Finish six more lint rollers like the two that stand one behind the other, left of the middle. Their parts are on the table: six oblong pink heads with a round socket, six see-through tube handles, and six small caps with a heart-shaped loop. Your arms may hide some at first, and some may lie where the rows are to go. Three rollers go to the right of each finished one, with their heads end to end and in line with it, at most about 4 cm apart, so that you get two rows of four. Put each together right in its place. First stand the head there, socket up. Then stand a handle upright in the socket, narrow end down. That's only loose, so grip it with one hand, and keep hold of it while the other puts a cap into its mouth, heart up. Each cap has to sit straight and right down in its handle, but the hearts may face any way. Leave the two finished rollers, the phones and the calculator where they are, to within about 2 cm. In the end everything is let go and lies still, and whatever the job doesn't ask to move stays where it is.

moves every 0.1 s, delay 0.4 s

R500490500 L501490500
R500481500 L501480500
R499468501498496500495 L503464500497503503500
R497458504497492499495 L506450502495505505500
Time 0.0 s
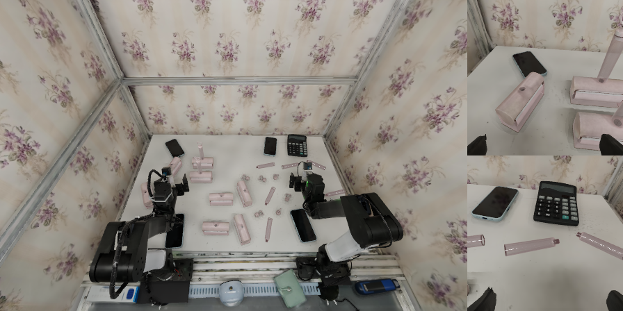C551 R586694383509538592599488495093 L432686374491528595600500510094

R490473505491486498490 L513452500490509509495
R484496502485481496490 L519468495483512513495
R478521499480477495490 L525489489477516515493
R475531497479476495490 L529498487475518515495
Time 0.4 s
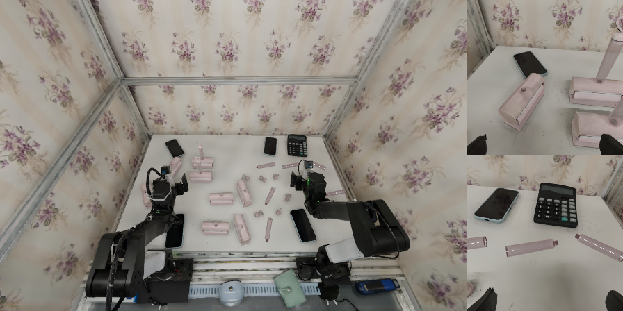C551 R586688383508538592599488496091 L433681373491529595600501509094

R474530499480475496490 L529500485477519515494
R473526500482475496490 L530497484480520515500
R474522501484474497490 L530499485481521515495
R474521500484474497490 L529502486482521514500
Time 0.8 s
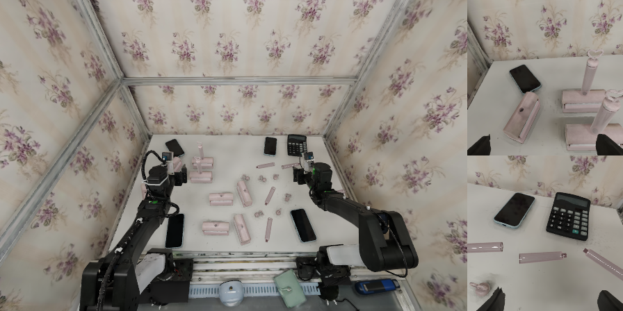C551 R582683386495547588598486513077 L437666374497538593599511499086

R474523499484474497490 L528504487482522514495
R472524497484474497490 L527505486483522514500
R473525495484474498490 L527504486484522513494
R473525494483474498490 L527505486485523512500
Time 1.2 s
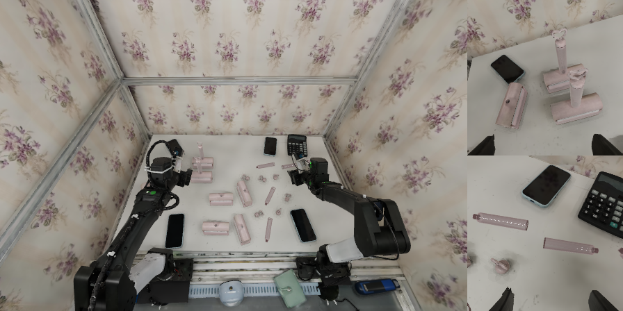C551 R575691387479562576592487537062 L446664371508555583595521477080

R476524493484476499494 L526506486486523512495
R478522492486478499500 L526506486486523511500
R480520488487481500500 L526507486486524511500
R482517487489483500500 L526507486486524510500
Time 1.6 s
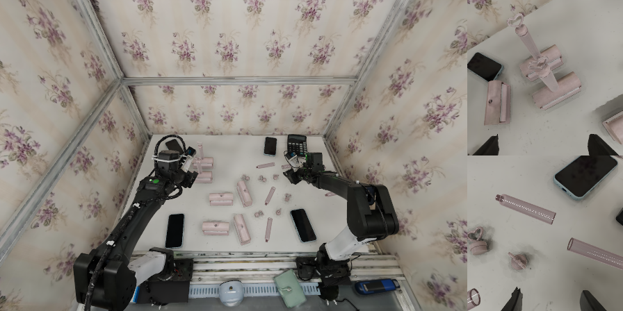C551 R569697390466573560581490558047 L454666368516569570585527454073

R485511488491488501500 L526509486487525509500
R488507489494491502500 L526511484486525508500
R490504490495494502500 L526515484486525508500
R491504492496495502500 L526517484486525507500
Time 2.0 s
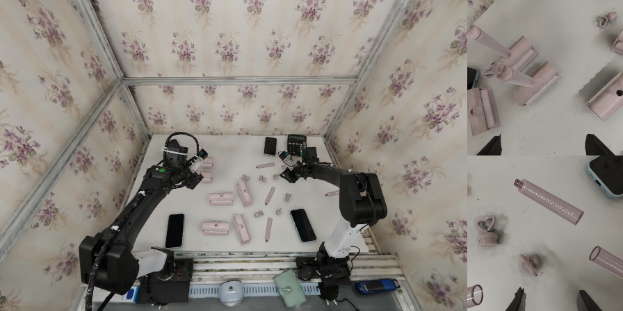C551 R565703391459580544570496572044 L462669366521581555570527434069

R492503493496496502500 L526522484487526507500
R492503494497496502500 L525525484487526506500
R493503494497497502500 L525528485487525505500
R495502496498498501500 L523528486488523504500
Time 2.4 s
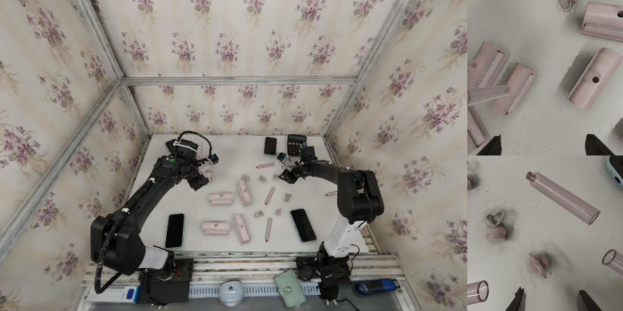C551 R563704390457581539566498575044 L469674363525589538551521417069

R498501498 L519520488491518502500
L515516490493515501500
L513512492494513501500
L513512492494512501500
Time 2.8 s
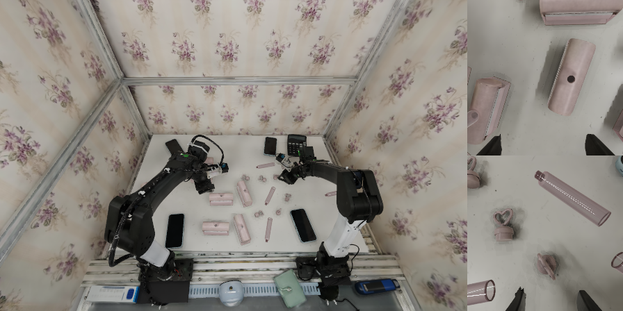C551 R562705388455582536563501577044 L476684360525595520529512405069

L512510493494510500500
L509505493496508499500
L508502495496507499500
L508502495496506499500
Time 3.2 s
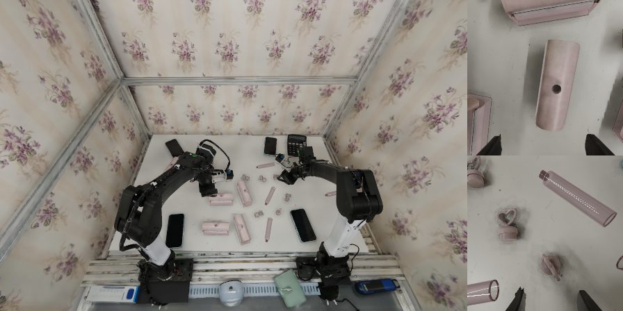C551 R561705388454582535563502578044 L480691359524597510516506401069

L509505495496506499500
L509506493496506500500
L509505494496506500500
L508504494496506499500
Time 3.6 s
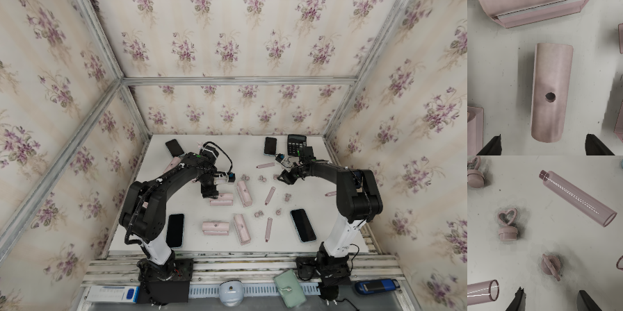C551 R561705388454582535563502578044 L481695358523597506510503401069

L506502495496504499500
L505498496497503499500
L505497496498503499500
L505497496498503499500
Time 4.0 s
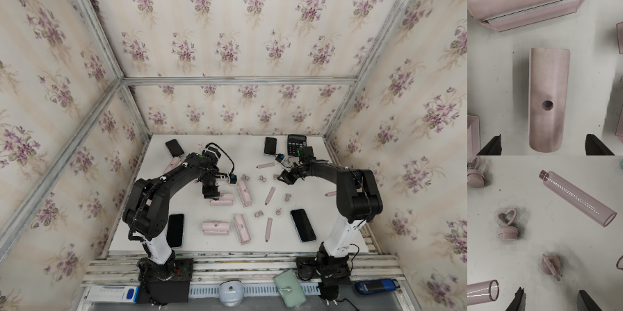C551 R561705388454582535563502578044 L483697357523597503506501400069

L505497496498503499500
L504497495498502499500
L502499495497501499500
L500500496
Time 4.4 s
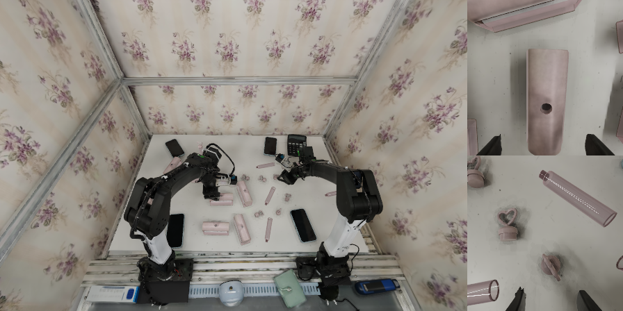C551 R561705388454582535563502578044 L483698357523597502505501400069

L499500497
hold
hold
hold
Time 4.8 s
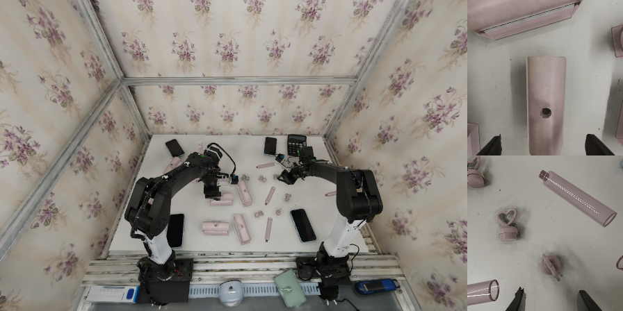C551 R561705388454582535563502578044 L485697357524597501503500400069

hold
hold
R497507504 L500507501
R493514508501499500500 L500515502501499501500
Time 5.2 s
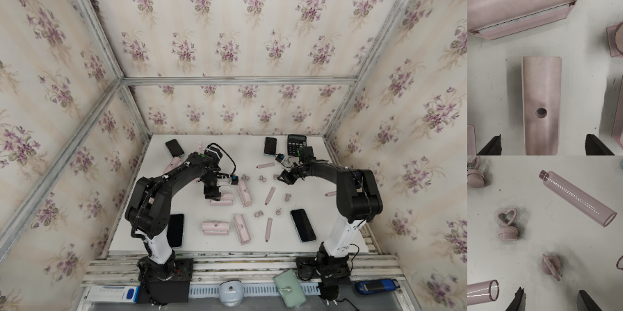C551 R561705388454582535563502578044 L485697356524597499503499400069

R489520511 L502525501
R485521513 L503535500
R486515512 L504536499
R489509513503501500500 L506531501
R494502510503501500495 L506523502
R497499508503502499495 L505519503
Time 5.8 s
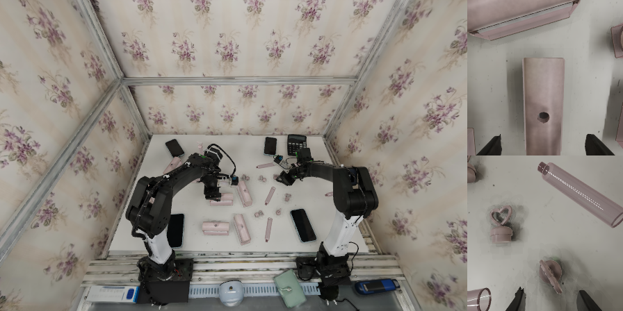C551 R560711389454582533562503579044 L485700357524597500503499400069

R498498505502501499490 L502514501501498501495
R498499504501501499490 L500511499500498501495
R498499503501501499493 L498508498500498502490
R498499502 L498508497500498502490
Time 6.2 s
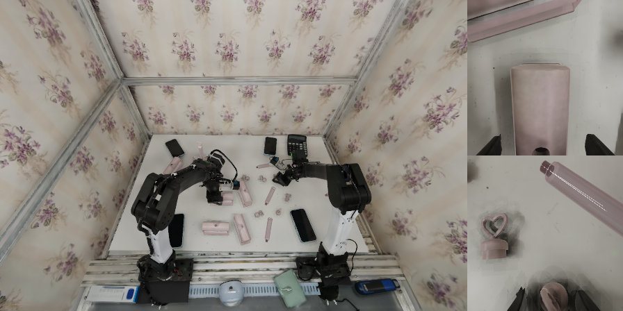C551 R557715391453582534561502579041 L487708357524597499502498400069

L497508496499498502491
L497508496
L497506497
L498504499
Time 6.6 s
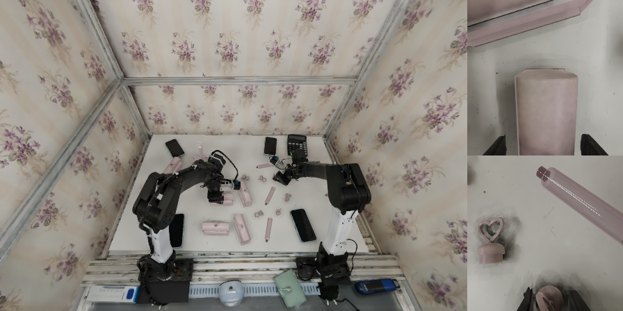C551 R556714392454582535561501579030 L487709358525597500502499400059

L499503500
hold
R500500499500500501495 L499501500500500501495
R500500499500500501495 L499500500500500500495
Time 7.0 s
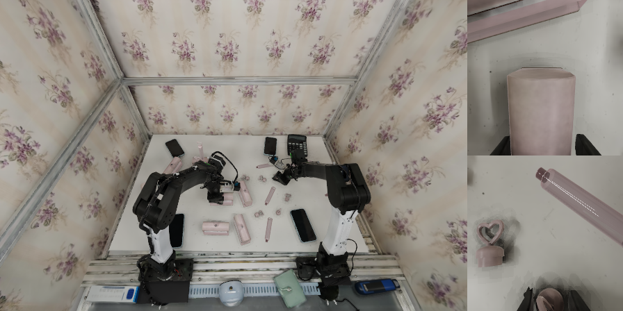C551 R556714392455582535562500579030 L487710356524597499503498400053

R500500499500500500490 L500500500500500500490
R500501498499500500490 L500500500500500500490
R500501498499500500490 L500500500500500500490
R500501498499500500490 L500500500500500500495
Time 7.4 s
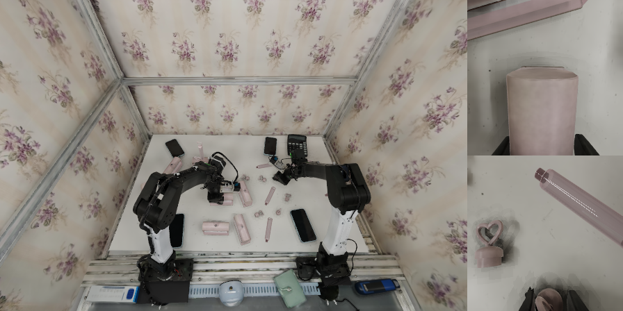C551 R556714393455582536562500579027 L487711357523597500504499400050

R500501498499500500495 L500500500500500500495
R500500498499500500495 L500500500500500500495
R500501498499500500495 L500500500500500500505
R500501498499500500505
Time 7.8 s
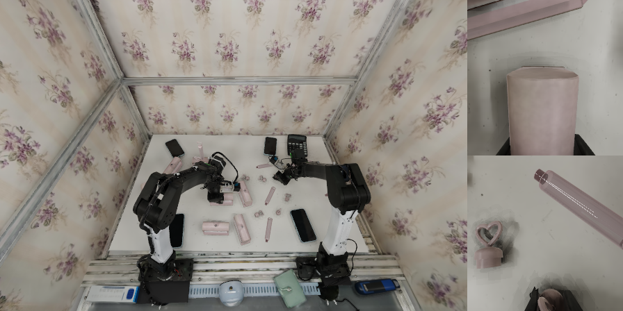C551 R556714393455582536562500578021 L487711357523597500504499400046

L499500500
hold
R500483498 L499481500
R500466498 L498462500
R497454496500497501500 L496447504503501500500
R494442497502494501500 L494435509506502500500
R485449491503489501500 L489436516509502499500
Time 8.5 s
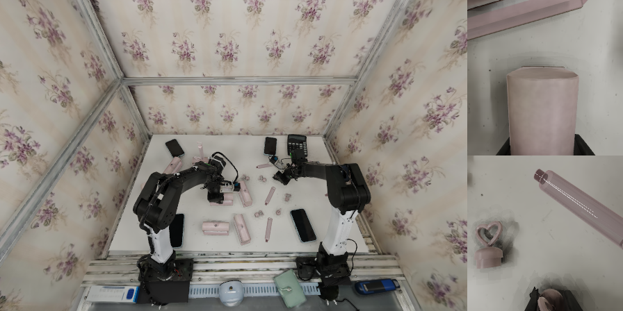C551 R556714393455582536562500578021 L487711357523597500504499400046

R477461481502485501500 L486442520509503500500
R474474474500483501500 L482452521508502501500
R473482473500482501500 L491461528508502500500
R475483476501481501500 L501468534508504500500
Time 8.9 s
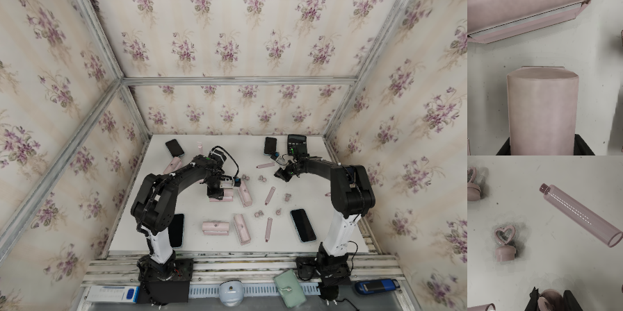C551 R556704392455583534561501579021 L487700358522597501503500400046

R475483479503481502500 L508475538508504499500
R476485481504482503500 L510485541507504500500
R476487482504482503500 L510489541506503500500
R477490482504483504500 L511489543506503500500
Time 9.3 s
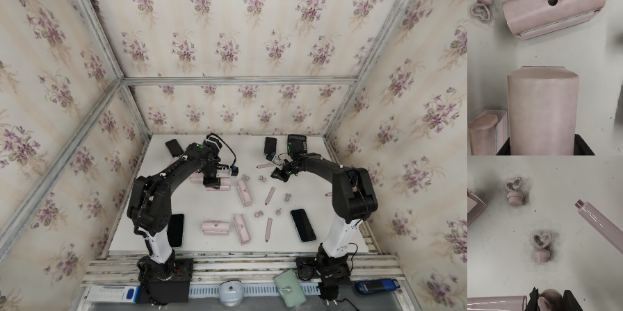C551 R549700385451584525550503587021 L484688366522597508503507400046

R479497482503484504500 L508493545506502499500
R481503483503485504500 L504498546506501499500
R483509483502486503500 L501501546506501499500
R485511486502488503500 L500508544506500500500
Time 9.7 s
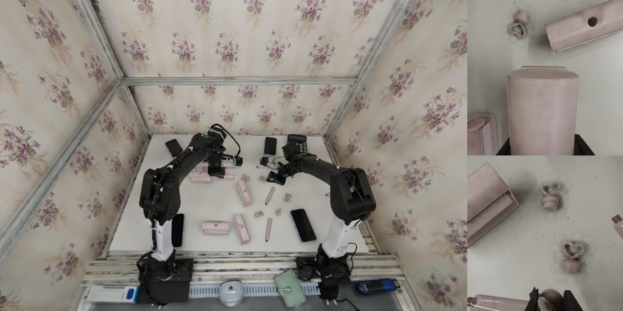C551 R542700379448584517536503593021 L489685378523597512499512401046

R487512490502489503500 L501512541506500500500
R489513493502491503500 L502513537506500500500
R492511495501493503500 L501511535507500499500
R494507496501495503500 L498507532507500498500
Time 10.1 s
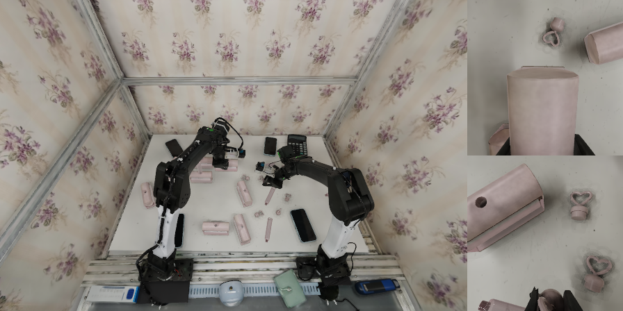C551 R537702374446583511524503597021 L492688392523596515499516401046

R495503497501496503500 L496502528507500498500
R495502497501496503500 L497499526507500498500
R495501497500496503500 L498495523507501498500
R495501497500496503500 L498494520507501498500
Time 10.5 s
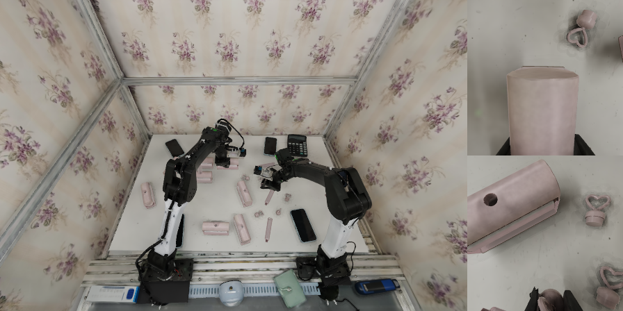C551 R535705372445583509519502598021 L494697400522596515499516401046

R496501497500497502500 L497494518507501498500
R497502498 L495494518507500498500
R499502498 L495496518506500499500
L494499517505500499500
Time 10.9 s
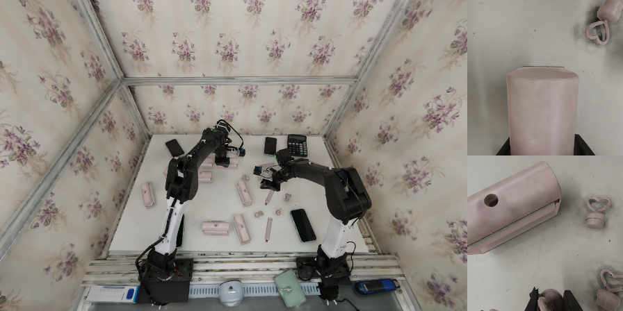C551 R535705372444583509517501599021 L493701404522596516500517401046

L494501515504501499500
L495496515505501499500
L497491514506501499500
L498488513506501498500
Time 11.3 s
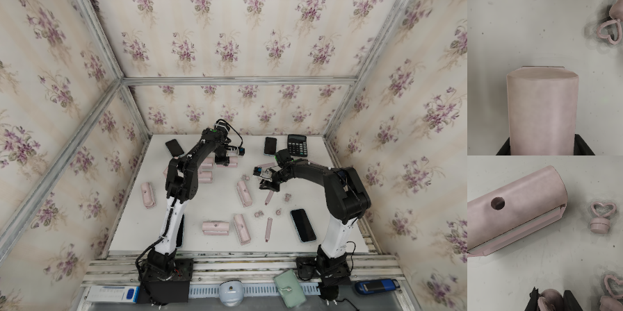C551 R534705372443582508515501599021 L493702406522596518500519402046

L499488512506501498500
L498488512505501499500
L498488511505500499500
L498489510504500499500
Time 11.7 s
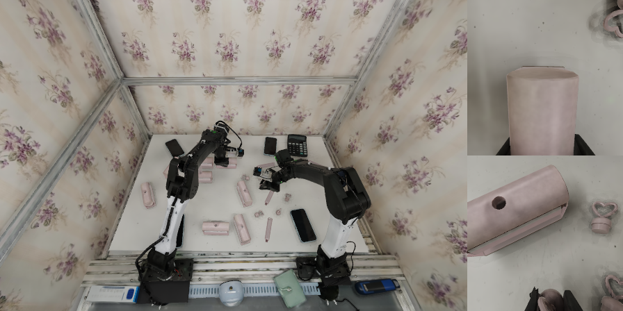C551 R534705371443582508515501599021 L492705407522596518500518402046

L498494506
L499496504
L500498501
hold
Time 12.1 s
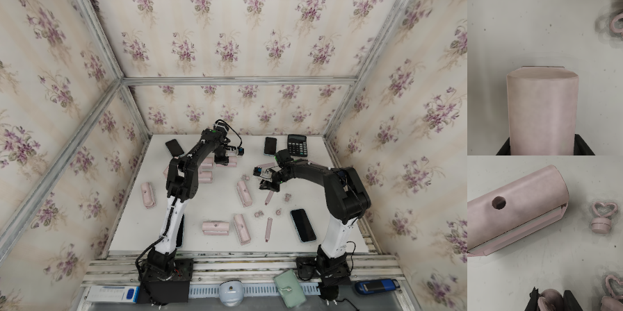C551 R534705371443582508515501599021 L492703408523595520500521402046

hold
hold
R501507502499501502500 L500508500
R501514502499501503500 L500515500500499500500
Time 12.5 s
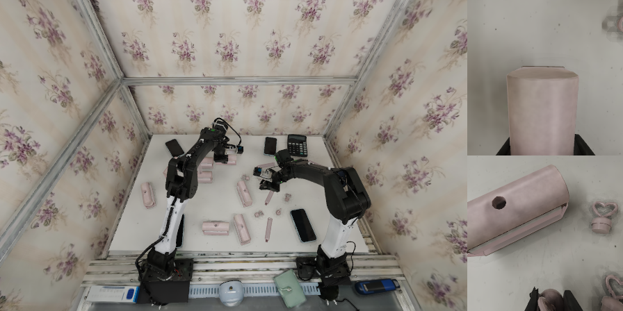C551 R534705371443582508515501599021 L491701410523595522500523403046

R501520502499501503500 L500522500
R500520502 L500528499
R499513505 L500522499
R499507507502501503500 L501516502
R499502506502501503500 L501511501
R500499505 L501507500
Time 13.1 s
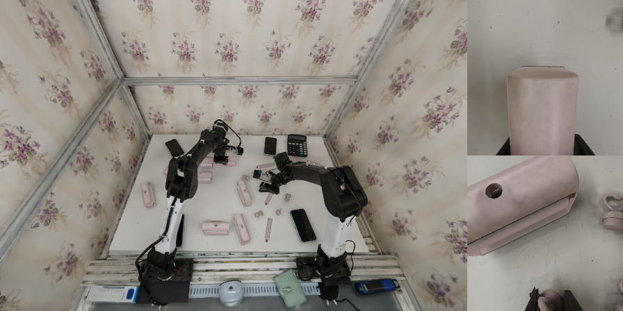C551 R534711370442582506514503599021 L491705410523595522500522403046

R501499504 L500508498
R501498503 L500508497
R502499503500501501515 L499508496499500501536
R502499502500501501515 L499506497499500501536
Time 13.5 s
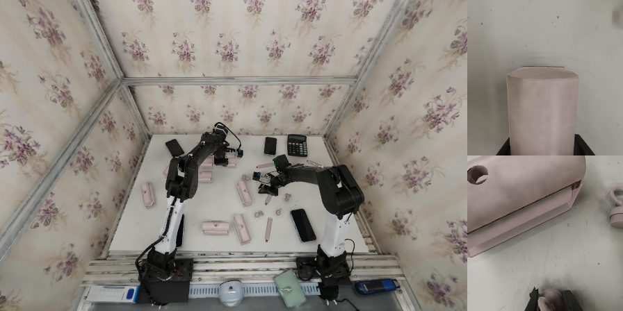C551 R533714371441581506514502599021 L491708410523595523500524403046

R502499502500501501510 L500503500499500500522
L500500503
R509488499 L500500503
R518476497 L501499503
